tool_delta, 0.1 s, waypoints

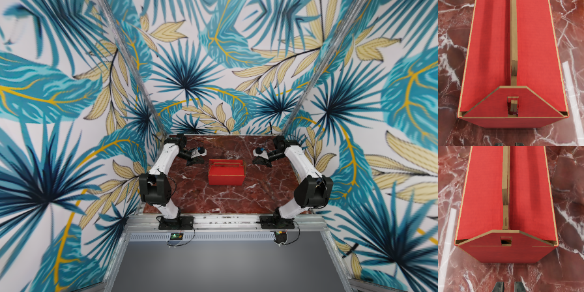R 234 664 405, -77 64 3, 2 -2 100, 9. L -94 669 408, 77 64 -1, -1 0 -100, 9. Camera 890, 1 78 63, 100 -2 0

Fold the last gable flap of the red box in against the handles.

R499497500501499501501 L500501500499500500499
